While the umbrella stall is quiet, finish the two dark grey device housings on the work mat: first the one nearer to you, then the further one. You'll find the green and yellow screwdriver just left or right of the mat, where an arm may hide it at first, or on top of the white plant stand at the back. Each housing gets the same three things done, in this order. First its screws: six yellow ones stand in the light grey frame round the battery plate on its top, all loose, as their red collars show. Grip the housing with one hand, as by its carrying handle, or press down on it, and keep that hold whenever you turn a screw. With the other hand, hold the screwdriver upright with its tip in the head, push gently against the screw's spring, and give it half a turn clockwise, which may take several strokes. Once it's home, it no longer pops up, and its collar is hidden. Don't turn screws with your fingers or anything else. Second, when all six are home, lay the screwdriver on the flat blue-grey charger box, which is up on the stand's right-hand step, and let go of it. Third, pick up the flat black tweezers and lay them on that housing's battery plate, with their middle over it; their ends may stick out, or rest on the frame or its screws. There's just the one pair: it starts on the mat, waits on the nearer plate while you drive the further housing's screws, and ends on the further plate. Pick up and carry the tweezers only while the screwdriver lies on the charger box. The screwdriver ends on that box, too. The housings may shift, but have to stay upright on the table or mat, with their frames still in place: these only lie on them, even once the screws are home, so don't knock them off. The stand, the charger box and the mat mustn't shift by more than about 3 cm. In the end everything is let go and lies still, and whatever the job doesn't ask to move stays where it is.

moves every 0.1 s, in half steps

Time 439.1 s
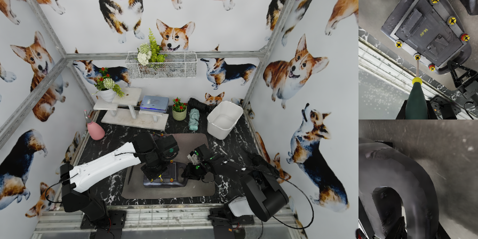C550 R506713325435576496576565503032 L478672314503600501574497567019

L499552509493546517490
L499552509495592518490
L496552508496630520490
L498552507496650520490
L499552509496660520490
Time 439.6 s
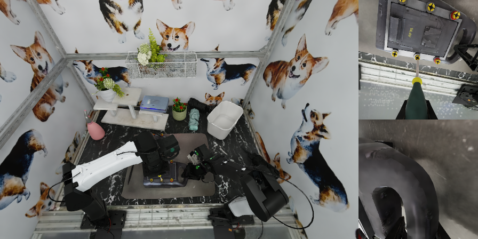C550 R506713325435576496576565503032 L478672314500600501599500516019

L501552508497666518490
L501552510497670518490
L503552510497672518490
L505552509497672518490
L507552508497672518490
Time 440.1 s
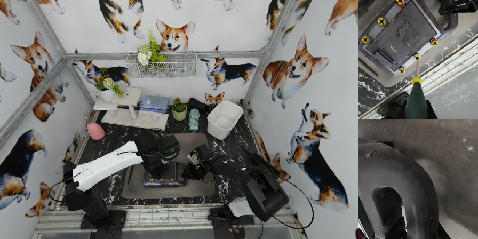C550 R506713325435576496576565503032 L476672315498600504568505427019

L509552510497672516490
L511552507497672516490
L512552505497674516490
L512552505497674516490
L511552503497674516490
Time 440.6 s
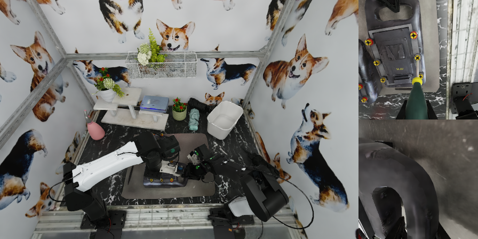C550 R506713325435576496576565503032 L476672316499600509475508403019

L511552501495674516490
L511552501495674516490
L508548499495674516490
L496514493504626505490
L489482487508582493490
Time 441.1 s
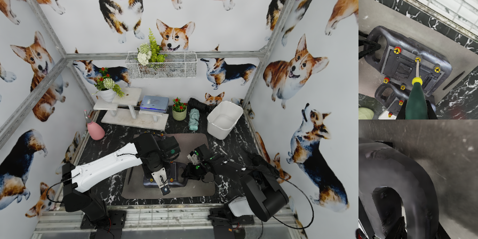C550 R506713325435576496576565503032 L478673317504599509408508461019

L487468485510544486490
L487456485511526482490
L513468489505506484490
L535488491498496488490
L553504494493488492490
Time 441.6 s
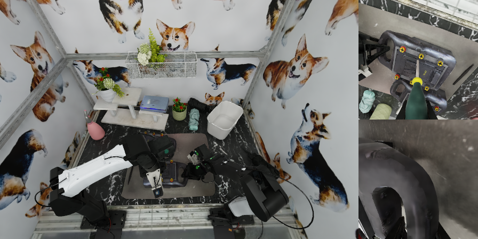C550 R506713325435576496576565502032 L478667315512598513405515471019

L551510494491486492490
L542510495489484493490
L534508495491484492490
L532506496491486492490
L530508495492488494490
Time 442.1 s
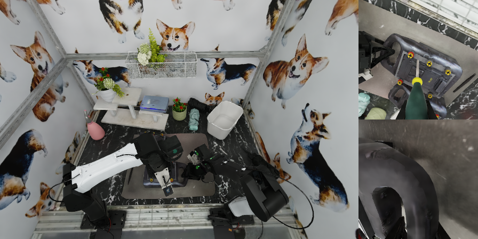C550 R506713325435576496576565502032 L484670316511599509409514462019

L529506493494490494490
L527506493494490494490
L527506493494490494490
L523504495494492494490
L519502494491448490490
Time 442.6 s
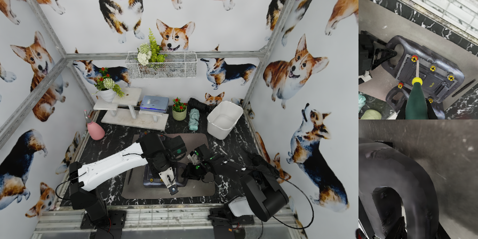C550 R506713325435576496576565502032 L487672316510599508412513454019

L515500493488402489490
L513498494483366487490
L513498494482346485490
L511498496481336485490
L511500496481332485490
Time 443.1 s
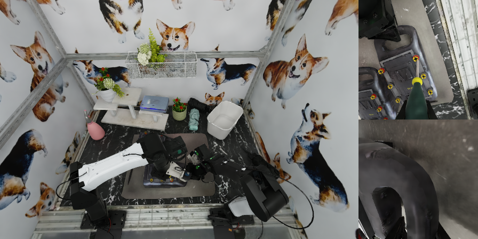C550 R506713325435576496576565502032 L487672316509599509472511405019

L511498496481330485490
L509500495481328485490
L509498495481326485490
L509498495481326485490
L507498496481326487490
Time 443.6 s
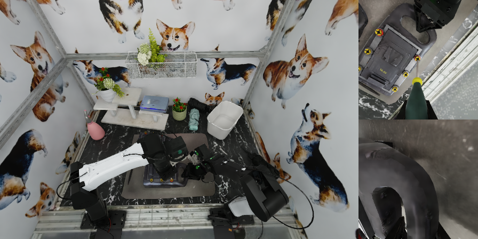C550 R506713325435576496576565502032 L487672315507599508568501427019

L508498498481326487490
L508500498481326487490
L508500498481328487490
L506500498481328487490
L506500498481326487490
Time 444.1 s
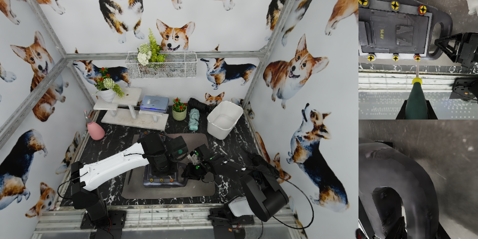C550 R506713325435576496576565502032 L488671315507600504597493521019

L506500500486374490490
L506500500492420494490
L506500500497460497490
L504500501499480496490
L502502499499490498490
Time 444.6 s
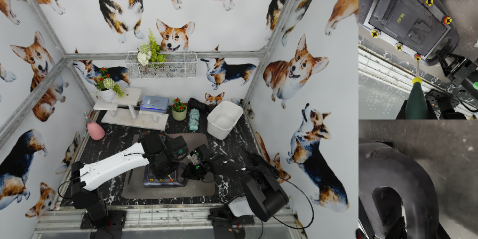C550 R506713325435576496576565502032 L488671314507600503579492561019

hold
hold
hold
hold
hold
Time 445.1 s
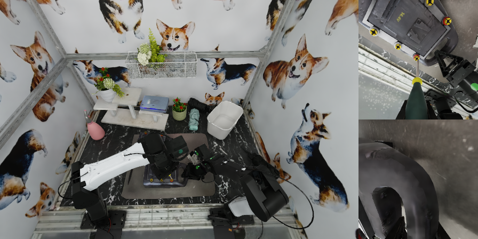C550 R506713325435576496576565502032 L489672315508600503578492563019

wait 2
L500504500499502503490
L503508501
L503516501497502505490
L503522503496500508490
L503528503495500510490
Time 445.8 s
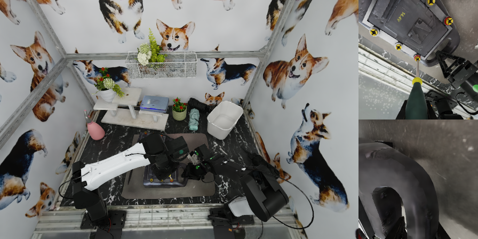C550 R506713325435576496576565502032 L489673315507600503578493563019

L506530504495500510490
L504528505495500510490
L503530503495500510490
L506540504494500513490
L506552506491500518490
L506552506494546519490
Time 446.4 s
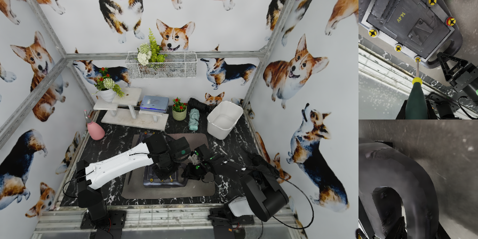C550 R506713325435576496576565502032 L489674315504600502579496561019

L504552507496592520490
L502552506497630522490
L502552506497650522490
L504552505499662521490
L504552505499666521490
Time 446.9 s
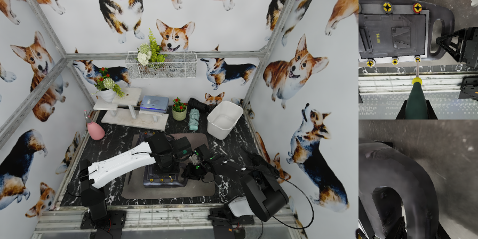C550 R506713325435576496576565502032 L489674315501600503600499491019

L504552505499668521490
L506552504499670521490
L506552504499672521490
L508552504499672521490
L507552502499672521490
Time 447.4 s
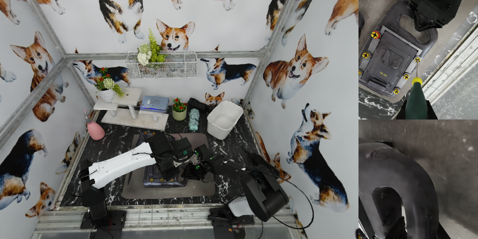C550 R506713325435576496576565502032 L488674316501600508547506412019

L507552502499672521490
L507552502499672521490
L508552504499672521490
L507552502498672520490
L507552502496672520490
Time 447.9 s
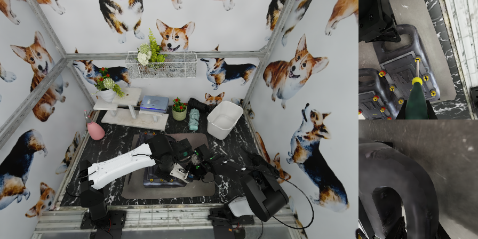C550 R506713325435576496576565502032 L489674316504599511450511414019

L506552500496672520490
L506552500497670522490
L498518494503624510490
L493482490508580498490
L490468489506544492490
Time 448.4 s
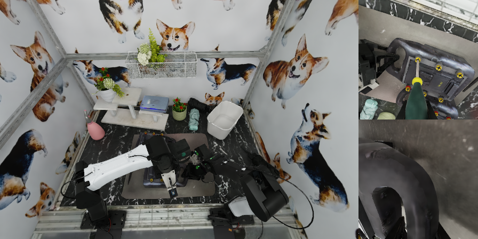C550 R506713325435576496576565502032 L489674316509599511404511473019

L492454488506524486490
L494464521504506486490
L496476552500492487490
L499488557499488492490
L503492568498484492490
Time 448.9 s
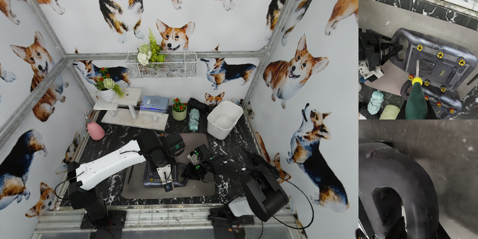C550 R506713325435576496576565502032 L487669322514598514405517474019

L509498560496486493490
L511500560496486493490
L507500548496490495490
L508502537496492495490
L508504531496494495490
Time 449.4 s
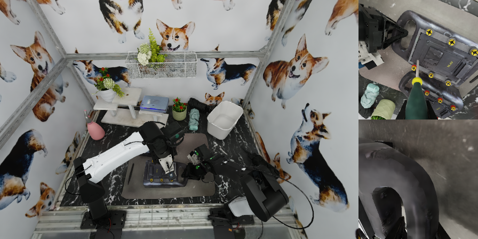C550 R506713325435576496576565502032 L487670331514598514408518465019

L507506529494494496490
L509506529495494497490
L511504526496496495490
L507504523497496497490
L505504523497494497490
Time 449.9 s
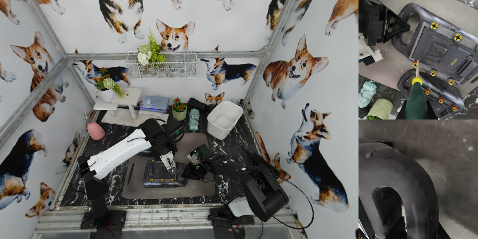C550 R506713325435576496576565502032 L487671335513598514409518462019

L508504525495494497490
L507504521491450490490
L506502513484408484490
L504498507481370479490
L504498505478352478490
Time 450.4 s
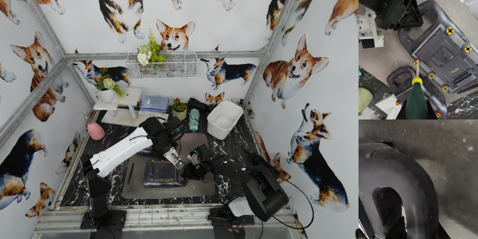C550 R506713325435576496576565502032 L488672338513598515432519429019

L502498506477342476490
L502500506476336476490
L502500506476334476490
L504500505476332476490
L504498505477332476490
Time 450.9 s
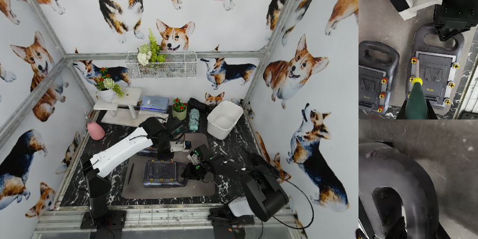C550 R506713325435576496576565502032 L487672337510598515521513403019

L504498507477332476490
L504498507477332476490
L504498507477332476490
L505498509478332478490
L505498509478332478490
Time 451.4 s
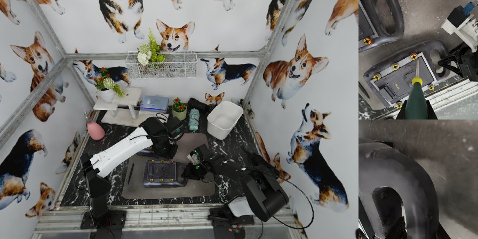C550 R506713325435576496576565502032 L487672336508599512593497464019

L505498509478332478490
L503500510478332478490
L503500510479332480490
L503500510479330480490
L501500510484376484490
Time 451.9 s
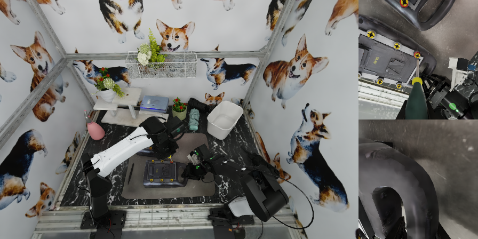C550 R506713325435576496576565502032 L488671336509599509581487557019

L501500510491422490490
L501500510494458496490
L501500510497478497490
L501500510497486499490
L501500510499492498490
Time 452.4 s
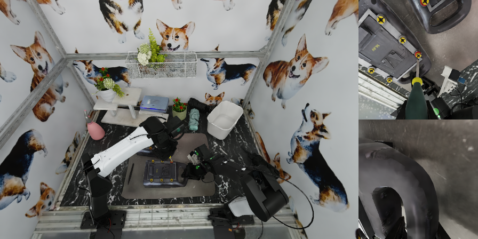C550 R506713325435576496576565502032 L488671337510599509564487576019

L501502508
L497502505
hold
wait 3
L499500503
L495500504498500501490
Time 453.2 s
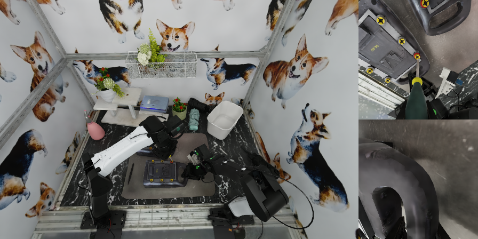C550 R506713325435576496576565502032 L488671338510599509562487577019

L496508506499500503490
L497514505497500505490
L501518502496500506490
L501522502496500506490
L501522502496500506490
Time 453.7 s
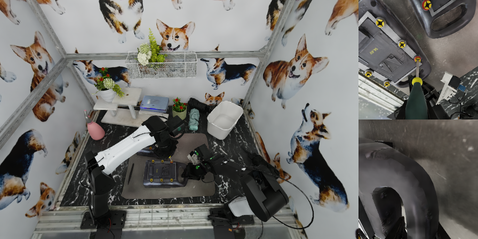C550 R506713325435576496576565502032 L488674339508599507562490578019

L501520502496500506490
L501530504494500508490
L502538506493500511490
L502550506492500513490
L502560508488500514490
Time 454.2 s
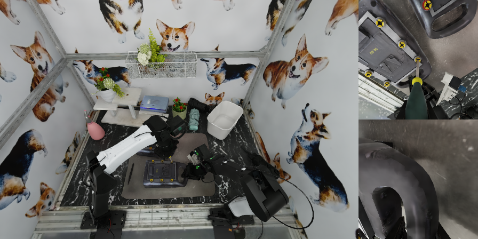C550 R506713325435576496576565502032 L488674339507600506562491578019

L500560506492546520490
L499560504495592523490
L499560504498630526490
L499560504498650528490
L499560504498660528490
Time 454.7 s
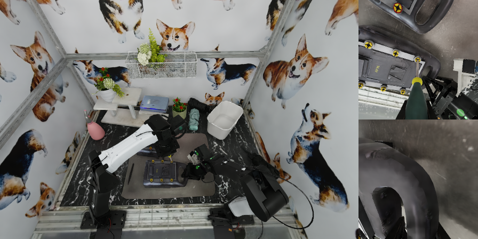C550 R506713325435576496576565502032 L488674339504600506594494532019

L499560504498666528490
L502560506500670527490
L502560506500670527490
L504560505501672529490
L506560504501672529490
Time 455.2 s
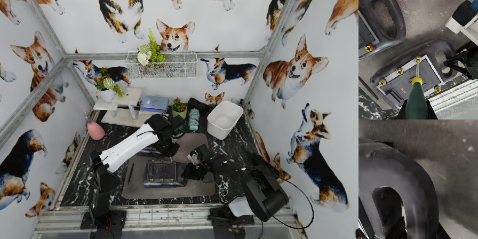C550 R506713325435576496576565502032 L487674340503600509580503440019

L506560504501672529490
L504560505501672529490
L506560504503672528490
L505560503503672528490
L505560503503672528490
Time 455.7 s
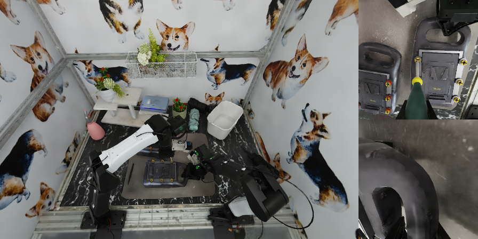C550 R506713325435576496576565502032 L487674341504599513492513401019

L504560501501672529490
L504560501501672529490
L504560501501672529490
L500520494508628518490
L495482485514582506490
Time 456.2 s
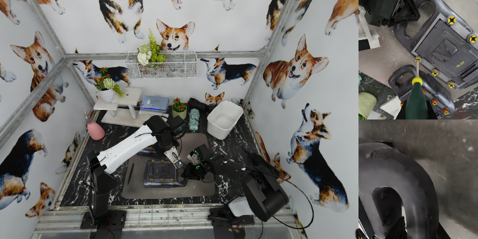C550 R506713325435576496576565502032 L488674341509599514417515446019

L493466483514546498490
L492450482514526491490
L495454485512516492490
L498464486508510493490
L499476485505508496490
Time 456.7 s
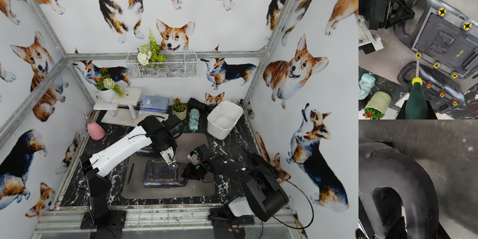C550 R506713325435576496576565502032 L486670340512598518411518458019

L500484487503506497490
L500484487503506497490
L500484487503506497490
L500484487503504497490
L499486492
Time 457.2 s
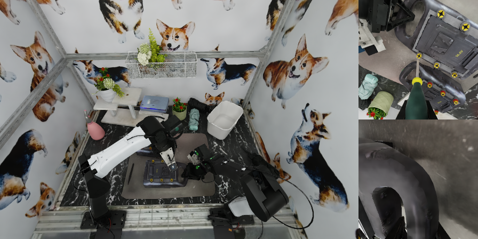C550 R506713325435576496576565502032 L487668339513597519410520461019

L499494496
hold
L498504501
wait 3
L513474508503494491490
L527444519506486481490
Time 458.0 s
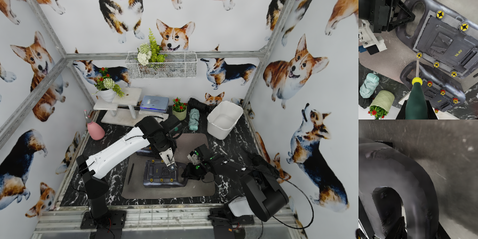C550 R506713325435576496576565502032 L487666339515597520411522461019

L539438529507476470490
L543456536504464467490
L543488536496458468490
L550492545495456464490
L553484552495454458490
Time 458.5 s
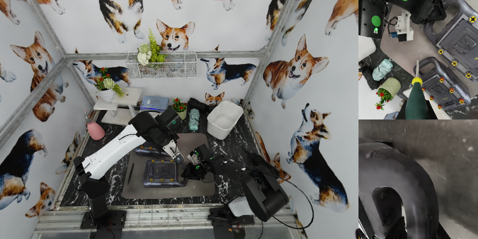C550 R506713325435576496576565502032 L493657343528592528425539447019

L551478555496454455490
L546462550495454453490
L540452546495456451490
L527432538494456449490
L515414533495456447490
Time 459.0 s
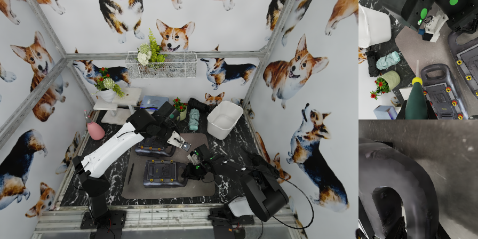C550 R506713325435576496576565502032 L497652350539586535451551430019

L499392521495458445490
L485374511496460442490
L469358495497460440490
L455354483495462441490
L444356470494464443490
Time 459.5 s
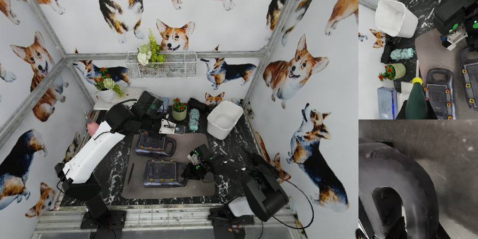C550 R506713325435576496576565502032 L490632350552573545485559421019

L435362462493466446490
L437382468489468447490
L442398477487468447490
L461418509487466447490
L481432531487466447490
